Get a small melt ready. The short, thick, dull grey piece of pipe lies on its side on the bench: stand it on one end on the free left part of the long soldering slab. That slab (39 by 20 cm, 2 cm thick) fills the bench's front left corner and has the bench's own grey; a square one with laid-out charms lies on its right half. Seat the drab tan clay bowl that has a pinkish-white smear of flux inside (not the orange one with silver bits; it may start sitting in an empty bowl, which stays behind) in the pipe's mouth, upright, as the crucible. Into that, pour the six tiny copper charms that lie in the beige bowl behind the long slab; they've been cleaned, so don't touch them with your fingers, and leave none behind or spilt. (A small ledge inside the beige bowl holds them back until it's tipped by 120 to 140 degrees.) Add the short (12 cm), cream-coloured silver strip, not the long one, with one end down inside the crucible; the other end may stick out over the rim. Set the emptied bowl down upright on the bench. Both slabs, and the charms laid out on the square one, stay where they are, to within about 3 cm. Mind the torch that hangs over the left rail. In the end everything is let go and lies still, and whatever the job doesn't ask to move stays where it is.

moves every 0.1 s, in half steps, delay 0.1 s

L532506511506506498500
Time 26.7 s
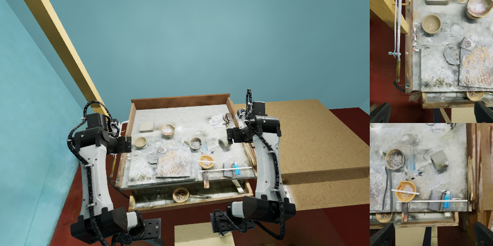C547 R563643360497589546600501505094 L425645351498589545600498509094

L563512523512512495500
L604524539520522495500
L624520549528524495500
L635514558534524493500
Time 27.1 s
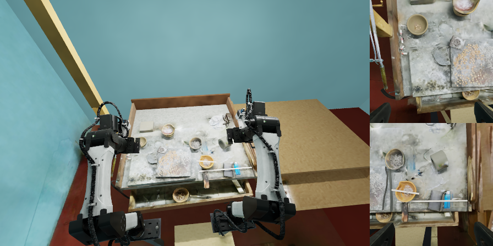C547 R563643360497589546600501505094 L437651354505588546600496497094

L637508566536522488500
L639518576533520487500
L642528582531520487500
L646528584531520485500
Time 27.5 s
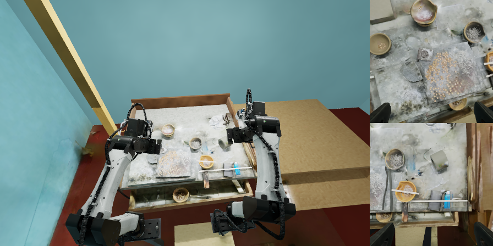C547 R563643360497589546600501505094 L462657361520582553597492476094

L648530586529522485500
L650522582531522483500
L650514580535524482500
L660498579539530478500
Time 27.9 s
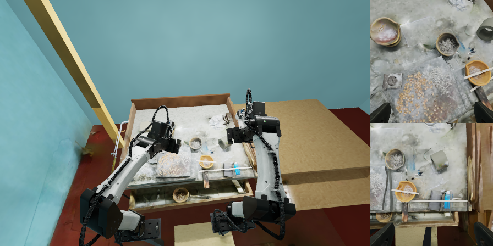C547 R563643360497589546600501505094 L486665371534576556591490459094

L670486579541536476500
L671488575541538476500
L673486572539540476500
L675478570541540476500
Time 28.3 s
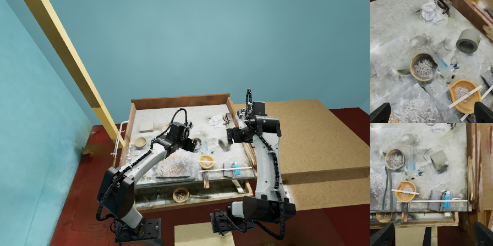C547 R563643360497589546600501505094 L510672380547567558582490444094

L677474568543542474500
L675478562541542476500
L675484558539542476500
L673490554539542476500
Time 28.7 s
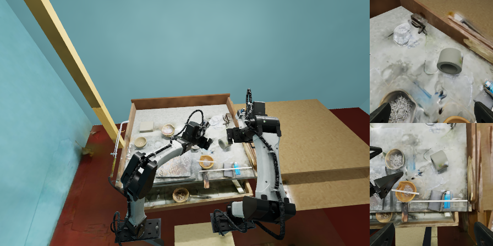C547 R563643360497589546600501505094 L535678390562555555570493429094

L670494549537544478500
L656512543535542480500
L642526538531538483500
L591546516521528487500
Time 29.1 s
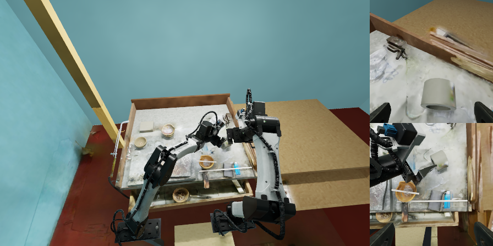C547 R563643360497589546600501505094 L559684399575543550555499417094

L548558496510518494500
L521538487506512496500
L516518489506510494500
L510508496504506496500
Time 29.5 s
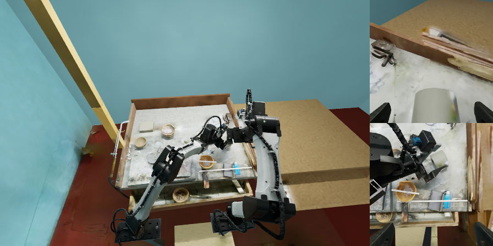C547 R563643360497589546600501505094 L565692400579540546550502413094

L504506498502504498500
L504510498
L504512496
L504512496
L504512496
L504512496
L504512496
L504512496
L504510498
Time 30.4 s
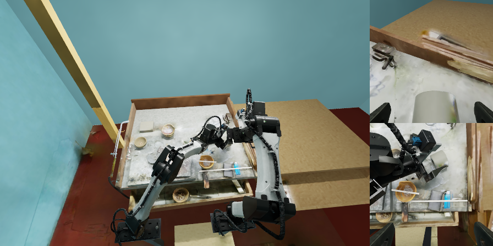C547 R563643360497589546600501505094 L566691400580539546550502413094

L502510498
L502508498
hold
hold
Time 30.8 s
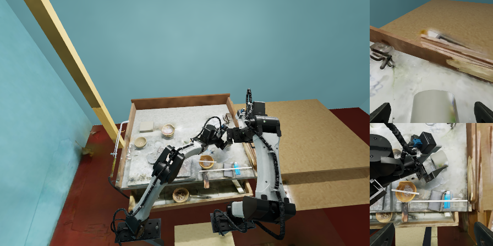C547 R563643360497589546600501505094 L566692400580539546549502413094

hold
L498544496496500502500
L498584490494502504500
L496600490492502506500
L498594490494502506500
L500554496
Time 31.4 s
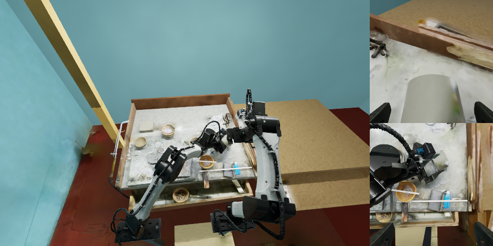C547 R563643360497589546600501505094 L565704399579543544548500412094

L504520502
L506500504506500496500
L506502502
L506494502
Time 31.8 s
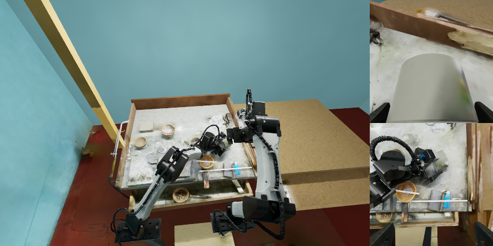C547 R563643360497589546600501505094 L565710399579543543548501412094

L506486504
L506486504
L506488504
L506486504
L506486502
L506486504
L506486504
L506486504
L506486504
L506486502
L506488502
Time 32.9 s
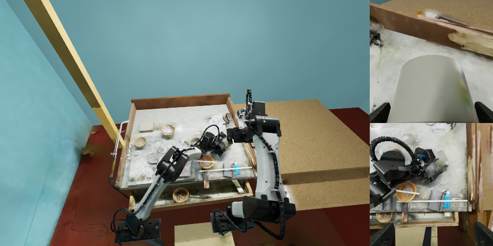C547 R563643360497589546600501505094 L565710399579542544548501412094

L504490502
L504492502
L504490502
L504490502
L504492502
L504492502
L504492502
L504492502
L504492502
L504494500
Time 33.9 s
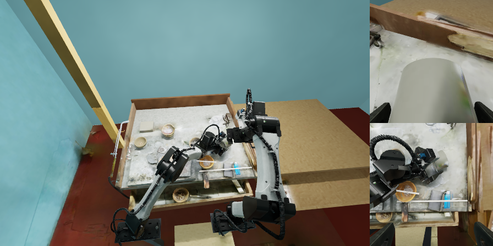C547 R563643360497589546600501505094 L566709399579542544548501412094

hold
hold
hold
L500500498500500498467
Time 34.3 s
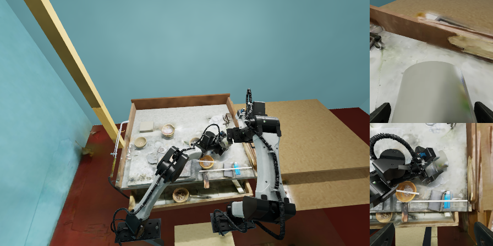C547 R563643360497589546600501505094 L566709399579542544548501412094

L500498498500500498467
L500498500500500498482
L500500500500500498484
L500498500500500498484
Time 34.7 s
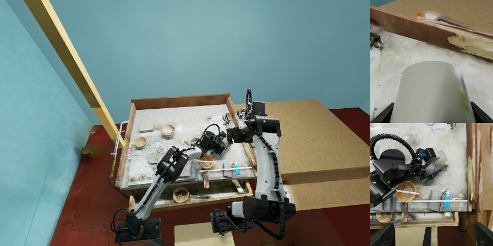C547 R563643360497589546600501505094 L566709399580542543548501412078

L500498500500500498484
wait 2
L510414510515500485490
L521330519529502473490
L523288521536502464490
L525244521544502458490
L525190519554504450490
L525134517565504441490
L494124510562506453490
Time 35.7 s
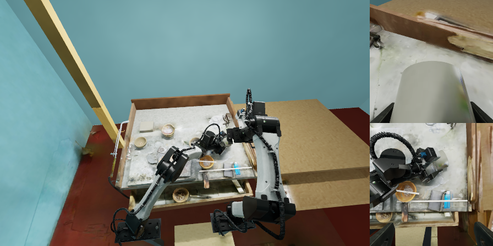C547 R563643360497589546600501505094 L566709399579543543548500412078

L466116501558508463490
L432124491555512480490
L405150480554518490490
L379206475548518502490
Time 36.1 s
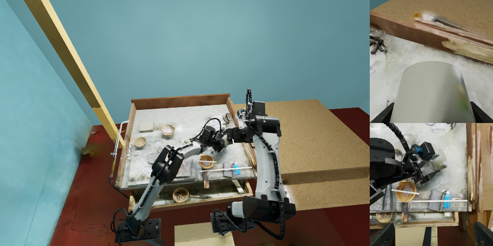C547 R563643360497589546600501505094 L561695395577550539544503410078

L365272472541518514490
L354334466531516527490
L352376460524516537490
L354394448520518539490
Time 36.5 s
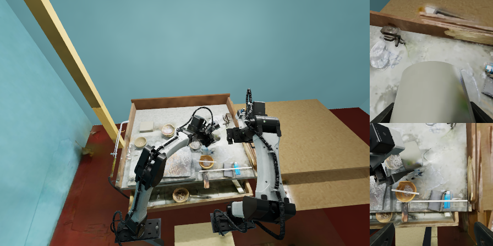C547 R563643360497589546600501505094 L539681391568564536537512408078

L353394442520520539490
L349390441520520539490
L345392443520522539490
L341402441520522541490
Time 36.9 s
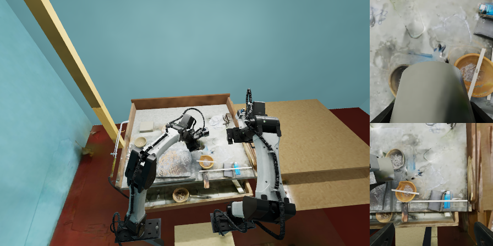C547 R563643360497589546600501505094 L516685381548585523524512404078

L337418437516522543490
L333436431510520548490
L331448427506520552490
L329458425504522556490
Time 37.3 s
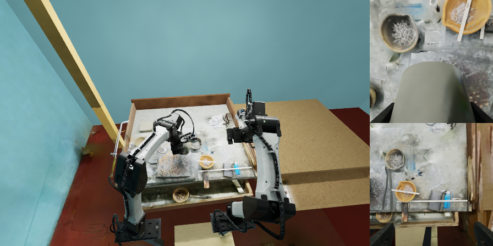C547 R563643360497589546600501505094 L492683373526595516511513401078

L326462424503522558490
L322466422503522560490
L320468422501522562490
L319470434505522562490
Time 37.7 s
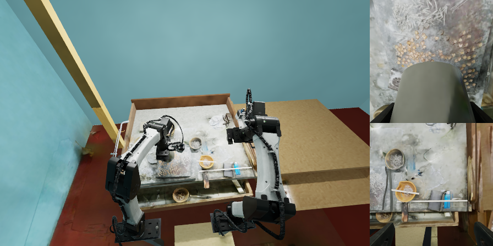C547 R563643360497589546600501505094 L469686363501600509497509400078

L319470444505522566490
L319472446505522568490
L320474448505522570490
L340496457505520564490
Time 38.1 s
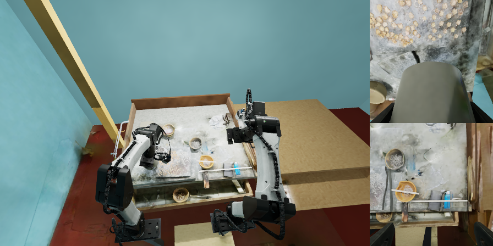C547 R563643360497589546600501505094 L446690354476597505486502401078

L360516466507518560490
L401524482506514546490
L434524497506510536490
L452500510509504528490
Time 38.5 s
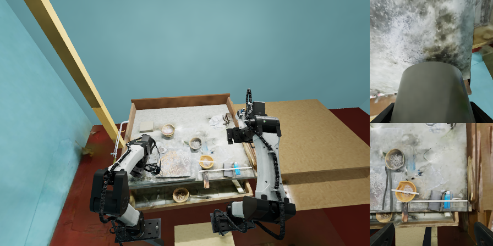C547 R563643360497589546600501505094 L431700347460592504477494403078

L459490514511502526490
L458484506507500524490
L458482496505498524490
L477498483497498512490
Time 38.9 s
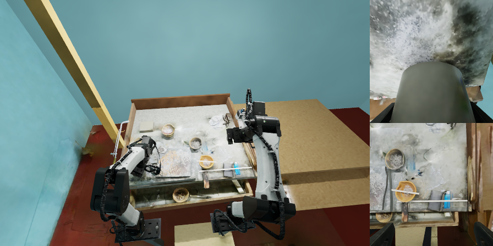C547 R563643360497589546600501505094 L431703351460591509475498403078

L493516476490500502490
L493514474490500502490
L491508476492500504490
L491508476492498504490
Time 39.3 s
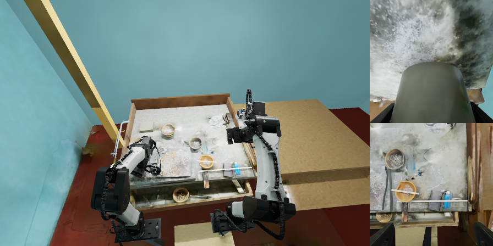C547 R563643360497589546600501505094 L431704351460591508475498403078

L491508476492498504490
L489508476492498504490
L489508476492498504490
L489508476492498504490
L489508476492498504490
L489508476492498504490
L489508476492498504490
L489508476492498504490
L489508476492498504490
L489508476492498504490
L489508476492498504517
L489508476492498504517
L489508476492498504514
L489508472490498504500
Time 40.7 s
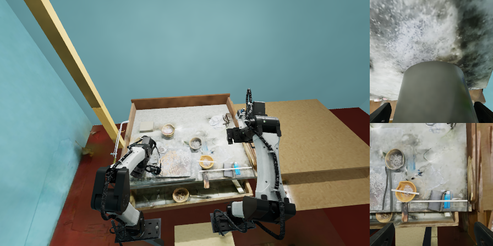C547 R563643360497589546600501505094 L431704351460591509475498403093

L491504476492500504500
L491500482494500504500
R479516525502496500460 L493448482496496502500
R458532550504492500460 L493398482496492502500
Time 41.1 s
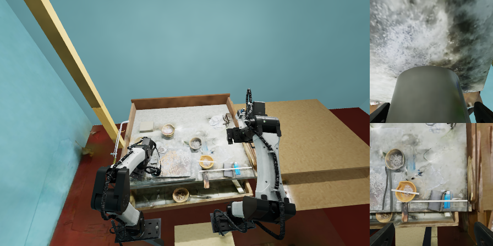C547 R563643360497589546600501506085 L431705349460591507475496403093

R424546581510486502467 L487370483506472496500
R405544606518482503487 L479362483520452489500
R395538619524482505494 L473384467521438483500
R393532625530482505500 L474404459521432477500
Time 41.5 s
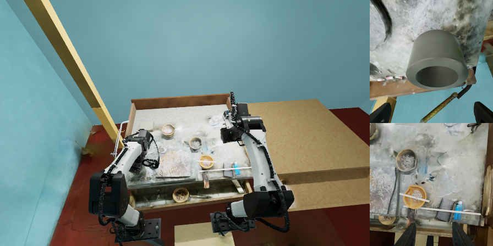C547 R549652369489588545598503518043 L429689352460591509486504401093

R391528627532482507500 L480416465523430475500
R387528627532482507500 L485418471527428473500
R380512631536476510500 L487416475531426473500
R370500632539470514500 L489416476533426471500
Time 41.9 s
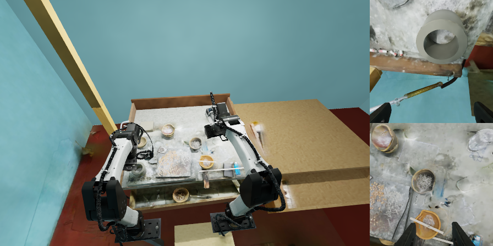C547 R531660386480584551595503532042 L424678350467594508520515403093

R368500630539470514500 L491418478533426471500
R366496630539468514500 L491418480535428470500
R363490628541466514500 L491420482535428470500
R363492626539466514500 L491420482535426470500
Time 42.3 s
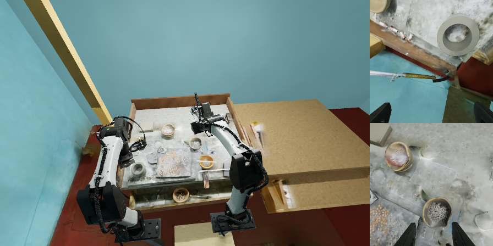C547 R513669403470578555589502545042 L420669350474596513553525419093

R363496620539466514500 L491418484537426472500
R361500618537464514500 L491418484537426472500
R363504612537464512500 L489428488533426471500
R363506610535464512500 L488436495531426469500
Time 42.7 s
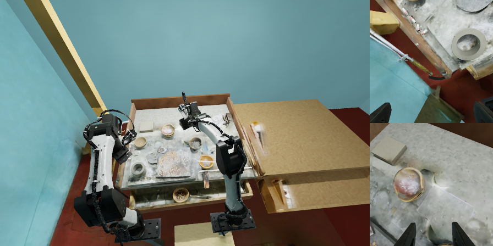C547 R494676420459570558582500558042 L417659350478596520579529446093

R376522598533466513500 L488434497531426469500
R386536587530470511500 L488436499531426471500
R424552549518478507500 L488436499533426471500
R455558522510484504500 L486436499533426471500
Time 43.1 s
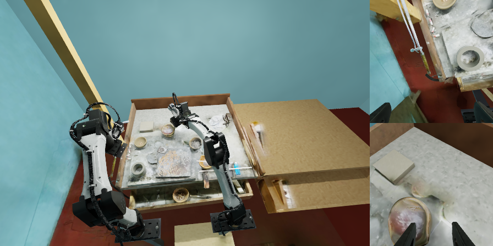C547 R478686435449563559574497568042 L413650351481594527595525481093

R474532505508488504500 L484434499533426471500
R482512505510492506500 L482432501535426470500
R488500507508496504500 L482436501535428470500
R496492506506498502500 L482436501535428470500
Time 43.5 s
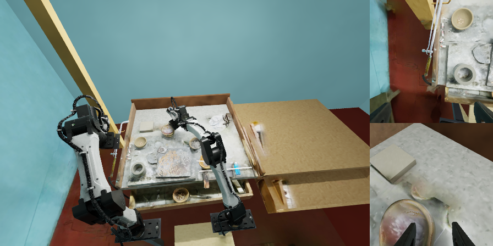C547 R476693436447562558572496570042 L409640352479591535597515518093

R496486506506498502500 L488454503527450479500
R496486506506498502500 L496474504517470485500
R494486506506498502500 L502488502510486490500
R494486506506498502500 L502490500508492494500
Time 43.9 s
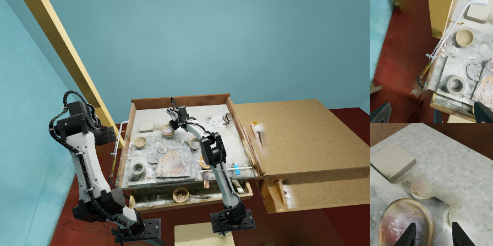C547 R476693436447562558572496570042 L407635352478589540591505540093

R494486506506498502500 L502488500508494496500
R496486506506498502500 L502488500508494496500
R496486506506498502500 L502488500508494496500
R496486506506498502500 L502488500508496496500
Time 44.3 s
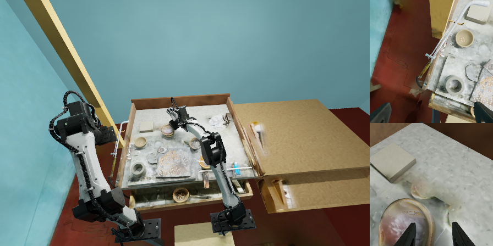C547 R476693436447562558572496570042 L407635353478589540591504542093

R494486506506498502500 L502488500508496498500
R494486506506498502500 L502488500508496498500
R494486506506498502500 L502488500508496498500
R496486506506498502500 L502488500508496498500
R496486506506498504500 L502488500508496498500
R496486506 L502488500506498498500
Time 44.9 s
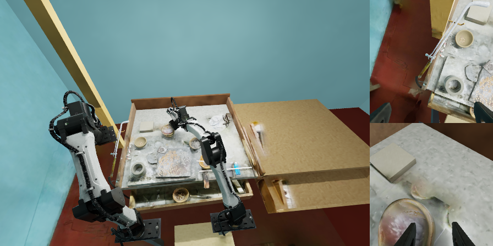C547 R476693436447562558571496570042 L407635353478589540591503542093

R496488504 L500488498506498498500
R496490502 L500488498
R496490500 L500488498
R496492500 L500488498
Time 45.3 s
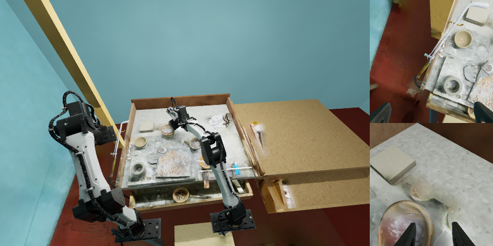C547 R476693436447561558571495570042 L407635353479589540590502543093

R496492500 L500488498
R496492500 L500488498
R496492500 L500488498
R496492500 L500488498
R496494500 L500488498
R496492500 L500488498
R498494500 L500488498
R498492500 L500490498
R498492502 L500492498
R496494500 L500496498
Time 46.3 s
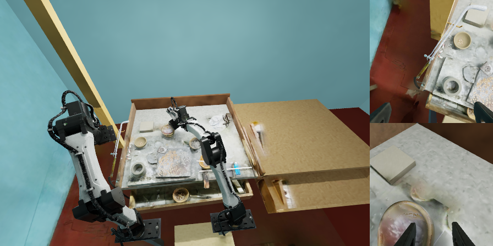C547 R475693436447561559571495570042 L407634353479589541590501543093

R496492500 L500496498
R496492500
R496492500
R496492500
R496492500
R498494500
R498494500
R498496500
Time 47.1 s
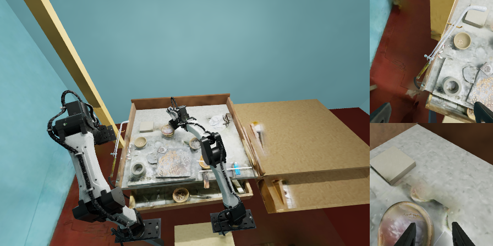C547 R475692436446560559571495570042 L407634353479588542590501544093

R498496498
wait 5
R502506498502508502500
R502514498506516504500
R504540496502516502500
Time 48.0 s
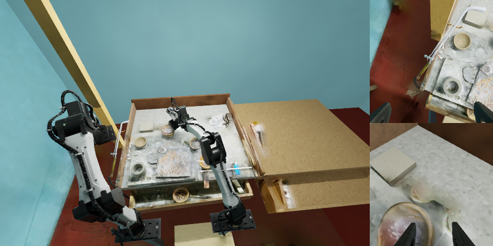C547 R475695436446560559571496570042 L407634353479588542590501544093

R500540502502516502500
R496508510506512504500
R499502514506512504500
R502506510502510502500
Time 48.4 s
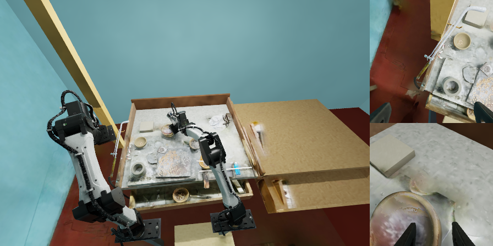C547 R475701435447560560573496568042 L407634353479588542590501544093

R504510506500510500500
R504512504498510498460
R504514502496508498460
R504512502496508498479
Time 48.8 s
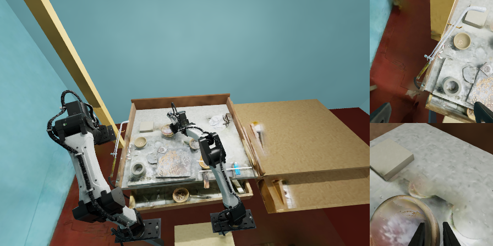C547 R475701435447559561573495568016 L407634353479588542590501544093

R504512502496508498490
R504512502496508498490
R504512502496508498490
R504512502496508498490
R504512502498508498490
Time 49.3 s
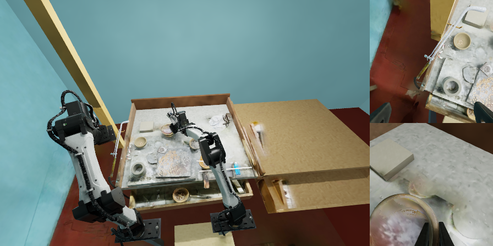C547 R475701435447559561574495567012 L407634353479588542590501544093

R493464480502512504490
R480418459508516510490
R467394421508524510490
R451372392507528512490
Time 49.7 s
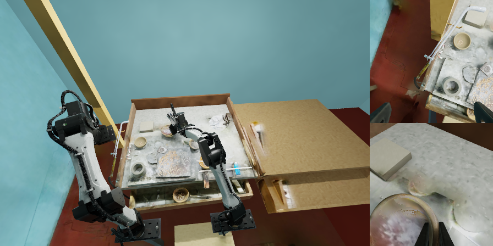C547 R475701432452560564578496562012 L407634353479588542590501544093

R443364376507530512490
R450368374505536512490
R471380379502542510490
R485398383498546508490
